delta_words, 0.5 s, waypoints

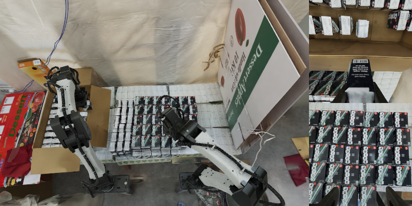R 93 776 324, -2 83 56, 100 0 4, 67. L -377 820 454, -2 100 7, -12 -7 99, 32. Camera 967, 0 87 49, 100 0 0

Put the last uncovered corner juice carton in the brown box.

R right 0 tipaway 0 open 1 L left 65 down 24 away 40 tipnear 1 tipleft 1 close 6
